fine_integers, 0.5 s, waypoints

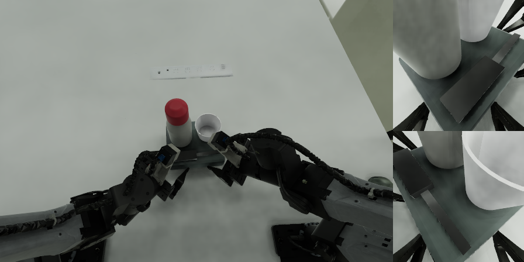R 216 -86 48, 46 61 -65, 84 -53 9, 84. L 201 38 46, 68 -55 -48, -66 -75 -6, 79. Camera 54 -5 554, 43 -4 -90, -4 -100 2
21619,-8560,4760,-22378,-12910,-10990,8372,20126,3788,4551,22934,-9018,13896,7878

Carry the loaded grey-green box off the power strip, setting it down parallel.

20408,-6202,5378,-21233,-13219,-11191,8084,19163,1799,5407,22166,-9066,13882,7686
